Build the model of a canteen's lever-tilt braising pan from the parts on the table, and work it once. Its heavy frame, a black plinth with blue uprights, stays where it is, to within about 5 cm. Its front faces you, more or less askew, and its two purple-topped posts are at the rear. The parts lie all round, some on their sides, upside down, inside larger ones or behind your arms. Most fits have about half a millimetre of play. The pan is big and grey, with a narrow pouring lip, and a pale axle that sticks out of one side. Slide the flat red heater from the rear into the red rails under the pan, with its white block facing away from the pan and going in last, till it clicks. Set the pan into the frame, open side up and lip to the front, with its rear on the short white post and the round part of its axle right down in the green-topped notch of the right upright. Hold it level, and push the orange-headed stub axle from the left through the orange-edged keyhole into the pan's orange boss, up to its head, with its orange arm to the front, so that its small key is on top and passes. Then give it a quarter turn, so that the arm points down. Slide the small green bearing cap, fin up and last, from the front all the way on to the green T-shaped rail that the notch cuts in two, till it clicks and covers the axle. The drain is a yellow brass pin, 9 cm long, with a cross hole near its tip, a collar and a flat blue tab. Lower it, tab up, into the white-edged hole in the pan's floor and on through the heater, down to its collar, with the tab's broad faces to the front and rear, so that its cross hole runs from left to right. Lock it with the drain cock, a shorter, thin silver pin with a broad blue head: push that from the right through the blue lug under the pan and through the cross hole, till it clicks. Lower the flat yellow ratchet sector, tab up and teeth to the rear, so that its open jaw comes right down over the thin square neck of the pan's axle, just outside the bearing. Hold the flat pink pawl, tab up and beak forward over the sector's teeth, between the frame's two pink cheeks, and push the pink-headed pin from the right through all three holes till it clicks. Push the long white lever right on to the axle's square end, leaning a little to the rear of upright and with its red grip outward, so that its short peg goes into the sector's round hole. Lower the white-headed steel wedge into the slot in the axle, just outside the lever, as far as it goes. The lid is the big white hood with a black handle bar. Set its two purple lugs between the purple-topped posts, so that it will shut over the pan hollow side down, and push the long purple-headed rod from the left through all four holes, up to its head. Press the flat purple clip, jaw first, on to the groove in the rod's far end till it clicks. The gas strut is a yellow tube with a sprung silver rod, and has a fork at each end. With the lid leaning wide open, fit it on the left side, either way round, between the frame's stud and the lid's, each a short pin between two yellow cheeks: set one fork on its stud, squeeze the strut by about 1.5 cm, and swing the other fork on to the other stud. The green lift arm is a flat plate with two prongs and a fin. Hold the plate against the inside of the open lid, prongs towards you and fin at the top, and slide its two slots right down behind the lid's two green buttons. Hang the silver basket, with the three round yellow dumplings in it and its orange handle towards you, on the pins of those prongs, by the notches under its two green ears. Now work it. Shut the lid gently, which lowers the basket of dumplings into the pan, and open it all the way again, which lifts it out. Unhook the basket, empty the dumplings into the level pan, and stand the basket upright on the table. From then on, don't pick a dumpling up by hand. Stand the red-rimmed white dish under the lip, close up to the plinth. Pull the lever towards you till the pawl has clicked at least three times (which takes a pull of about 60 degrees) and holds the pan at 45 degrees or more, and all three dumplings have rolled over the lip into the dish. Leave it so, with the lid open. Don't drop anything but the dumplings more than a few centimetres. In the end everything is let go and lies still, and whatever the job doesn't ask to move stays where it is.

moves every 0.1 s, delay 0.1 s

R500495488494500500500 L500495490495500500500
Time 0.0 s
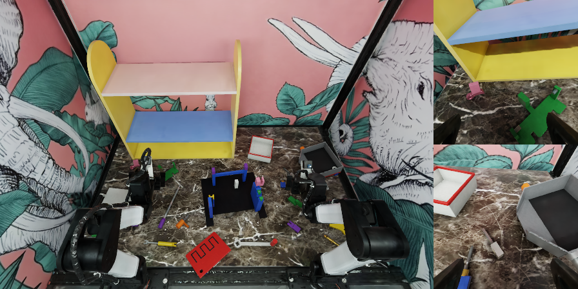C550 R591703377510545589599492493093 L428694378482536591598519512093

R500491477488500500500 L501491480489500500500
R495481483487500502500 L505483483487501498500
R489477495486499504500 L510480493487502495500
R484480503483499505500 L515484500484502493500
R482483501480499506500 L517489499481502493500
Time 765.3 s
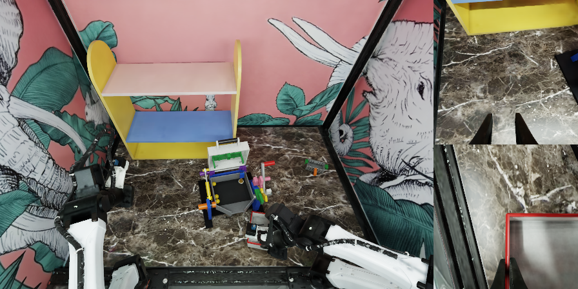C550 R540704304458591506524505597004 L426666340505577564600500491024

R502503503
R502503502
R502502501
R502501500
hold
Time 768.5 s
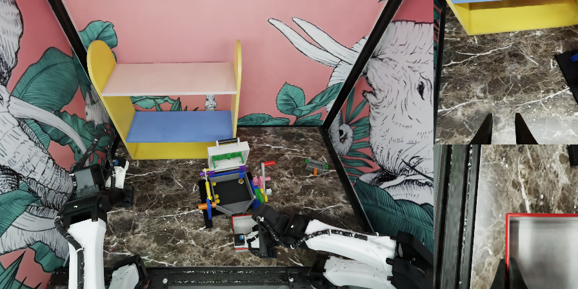C550 R530710303453588496492500600004 L426666340505577564600500491024

R486497496499491505496
R486498496499490505496
R487499496500490504497
R489500501499492503497
R492501505499494502496
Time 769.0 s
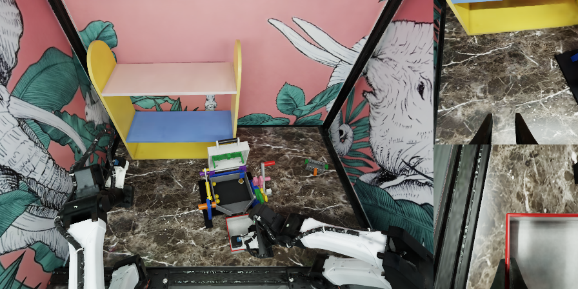C550 R526710303450587493484498599004 L426666340505577564600500491024

R495501506498496501496
R497501507
R499501508
R499502510499500499496
R500502511
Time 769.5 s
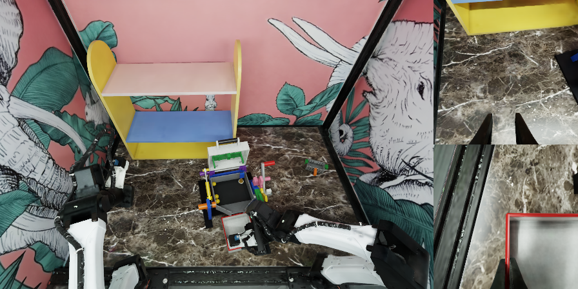C550 R524710305449585490479499598004 L426666340505577564600500491024

R500503512
R501503511
R502503508
R503502506
R503502504500502497496
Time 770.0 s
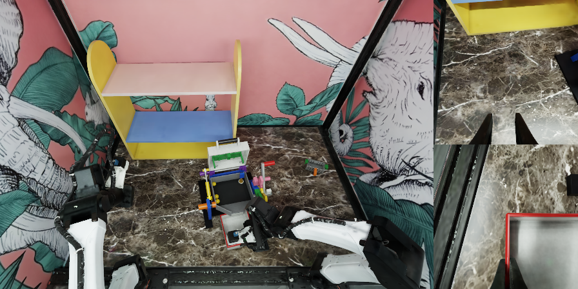C550 R523710307448585489478499598004 L426666340505577564600500491024

R503502504499502497496
R503502504499502497496
R503502504499502497496
R504503503499502497496
R504503502
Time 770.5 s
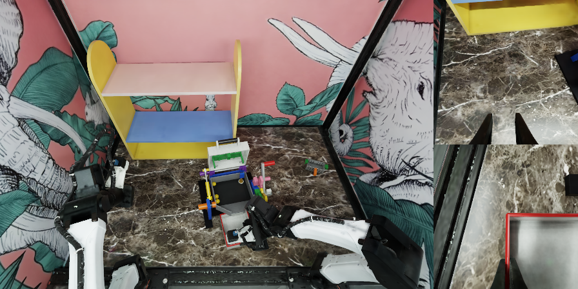C550 R523710308449585490479499598004 L426666340505577564600500491024

R504502500
R503502499
R503502499
R503502499
R503502499
R502502499
R502502499
R502502500
R502502500
R502502499
R502502499
R502502499
R502502500
R501502499
R501502499
R501504502501500497496
R501506504502500495496
R501507506503501493496
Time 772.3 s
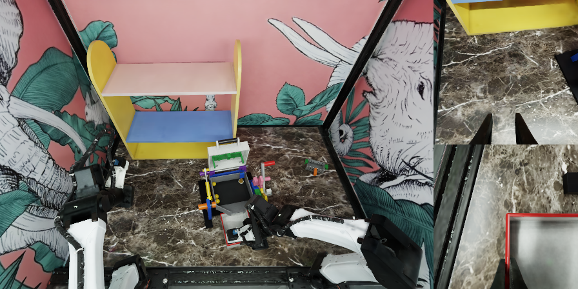C550 R523710308449586490480500598004 L426666340505577564600500491024

R503510506503501493496
R505513506503501493496
R506513505503501493496
R507513504503501494496
R508513502503501494496
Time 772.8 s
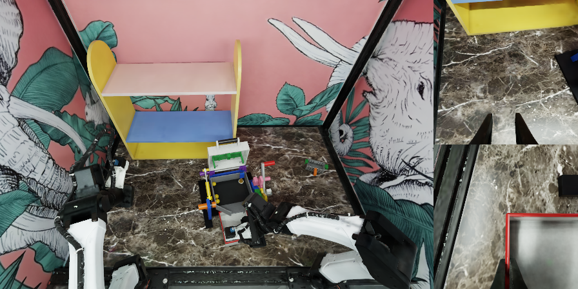C550 R521710310450586490480500598004 L426666340505577564600500491024

R508513502503501494496
R508513502503501494497
R508513502503501494497
R508513502503501494497
R508513502503501494497
R508513502503501494497
R508513502503501494497
R508513502503501494497
R508513502503501494497
R508513502503501494497
R508513502503501494497
R507510500502501494497
R506506497502501495497
R504503497503501496497
R504499497503501497497
R505501496503501497497
R506502495
R506505496
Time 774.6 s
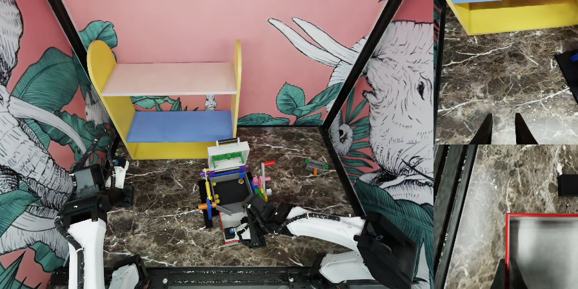C550 R521710310451587492480498598004 L426666340505577564600500491024

R507509497
R506509497
R506511498
R506513499
R506513498
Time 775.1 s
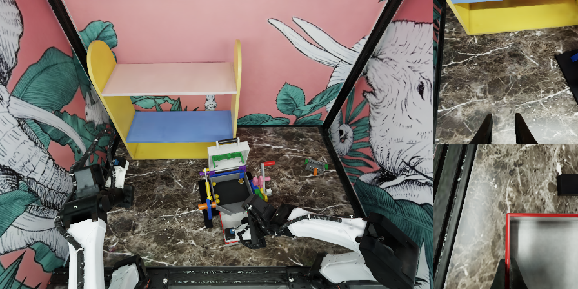C550 R522710310451587493481497598004 L426666340505577564600500491024

R507513498
R507513498500500497496
R507513498500500497497
R507513498500500496496
R507513498500500496496
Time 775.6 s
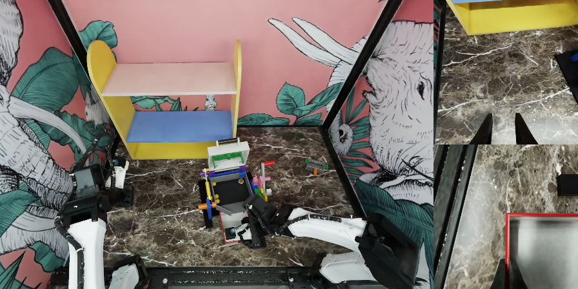C550 R522710310450586492481498598004 L426666340505577564600500491024

R507513498500500496496
R507513498500500496496
R507513498500500496496
R507513498500500496496
R507513498500500496496
R507513498500500496496
R507513498500500496496
R504507500500500498496
R500500502500500500496
R500500502500500500514
R500500502500500500514
R499499502501500501511
R492493500501498505500
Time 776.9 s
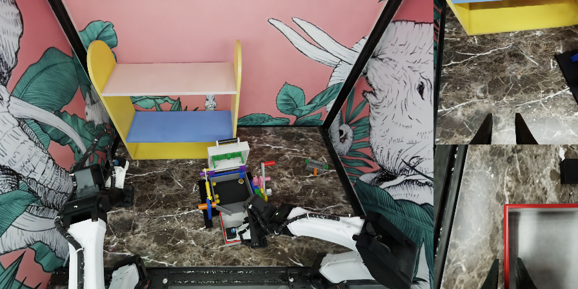C550 R524712311455589493483499599016 L426666340505577564600500491024

R489491499500497507500
R488491498500497507500
R488491498500497507500
R489491498500497507500
R491492498500498506500
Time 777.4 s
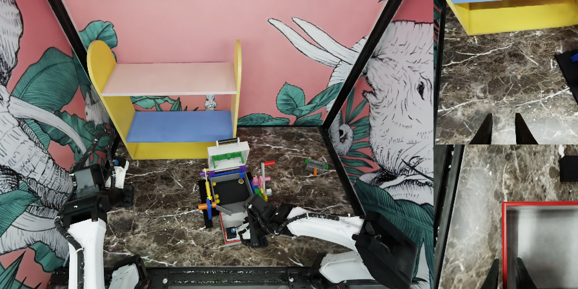C550 R524712311454589494483498599017 L426666340505577564600500491024

R493493499500498504500
R496495499
R498497500
R499498501
R499498501
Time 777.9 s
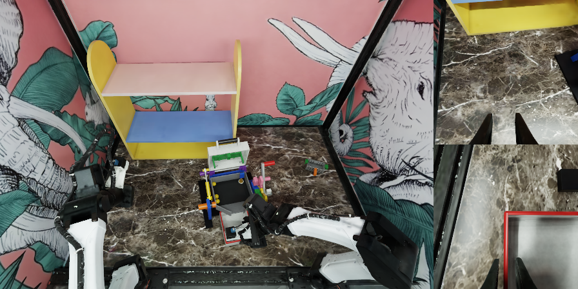C550 R522711311451587492482498598017 L426666340505577564600500491024

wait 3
R509493498499500498500
R519486495498499496500
R521475502500499495500
R520469510502500494500
R517464523507501492520
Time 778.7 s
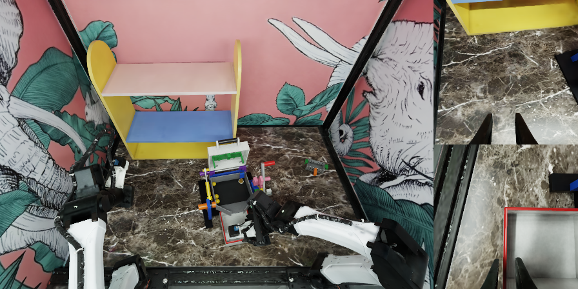C550 R524702313450587495481495598017 L426666340505577564600500491024

R518462532511501489520
R522463537514502487511
R526465538515503486500
R533468540516504483500
R538467543517504481500
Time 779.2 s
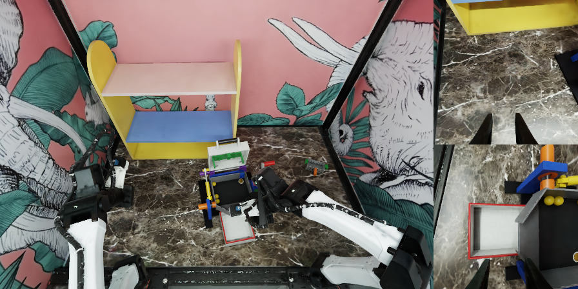C550 R527682328454588514483476595036 L426666340505577564600500491024

R542465547518505479500
R545467548518506478500
R548470547517507477500
R551471546517508476500
R548470543515509479500
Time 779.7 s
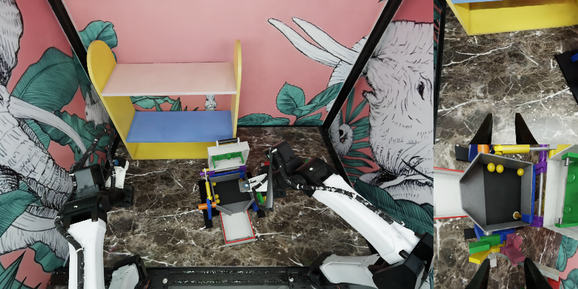C550 R540663347471586542484453587036 L426666340505577564600500491024

R545469541514510482500
R533487532508508486500
R522505522504505489500
R513518515499503491500
R508520513499503493500
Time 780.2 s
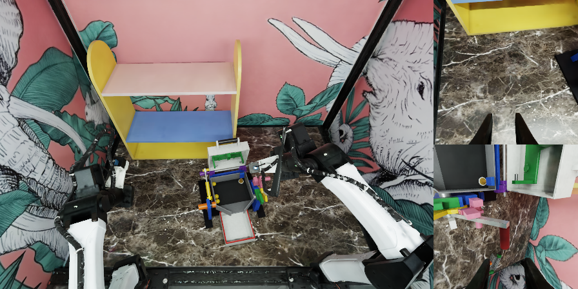C550 R549653358483582555484442580036 L426666340505577564600500491024

R507520514499503494500
R507520513499503495500
R507519514499504495500
R506519513499504496500
R506517511499503496500
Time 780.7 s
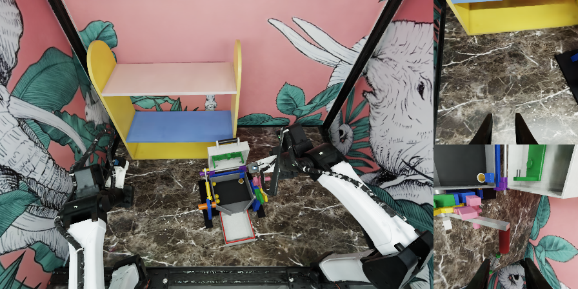C550 R549656360484582555483443580036 L426666340505577564600500491024

R506516509499503496500
R506513507499503496500
R506513507499503496500
R506514506498503496500
R506514506498503496500
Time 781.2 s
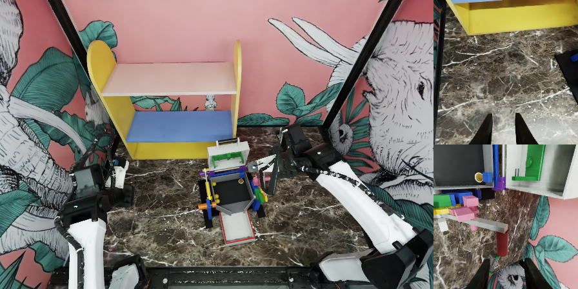C550 R549657361485581556483442580036 L426666340505577564600500491024

R506512505498503496500
R505507503499502498500
R503502501
hold
hold
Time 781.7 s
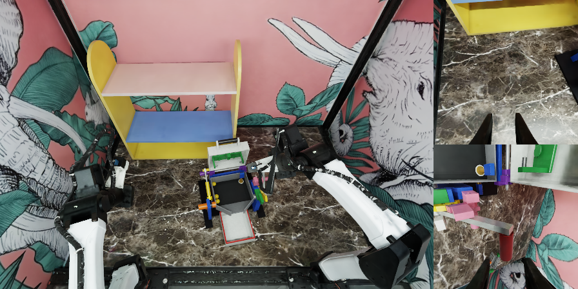C550 R551660363489583555483444581036 L426666340505577564600500491024

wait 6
R499504503
R499508505
R498510507
R498509508
R498507507
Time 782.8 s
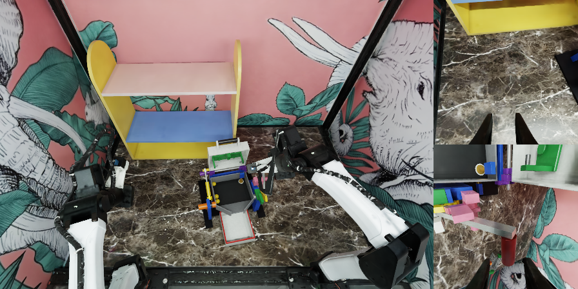C550 R551662363489583555483444581036 L426666340505577564600500491024

R498508507
R497510508
R497511508
R497512508
R497510507
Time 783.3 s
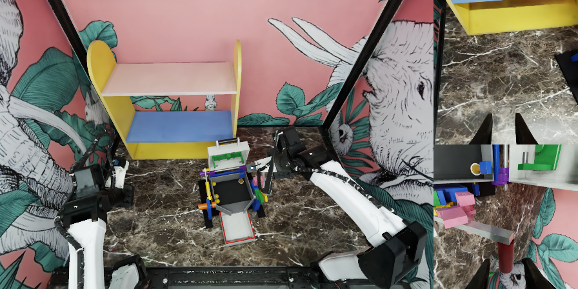C550 R551664365489582556484443581036 L426666340505577564600500491024

R497508505
R497506504
R498506503
R498506502
R498506502
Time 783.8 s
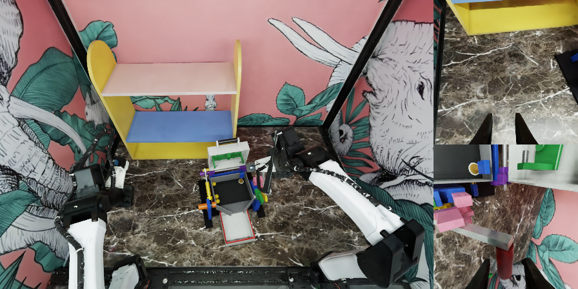C550 R550665366489582556484443580036 L426666340505577564600500491024

R498506501
R498504501
R499502500
hold
hold
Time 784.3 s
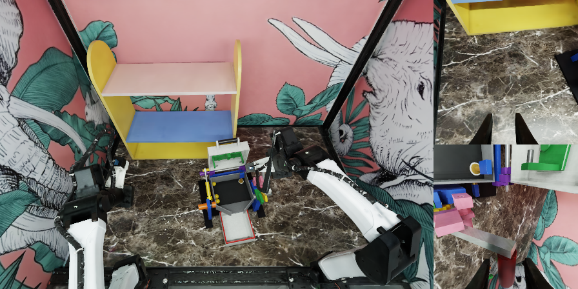C550 R550666367489583555484444581036 L426666340505577564600500491024

hold
R500500500500500500463
R500499500500500500463
R500499500500500500484
R500499500500500500484
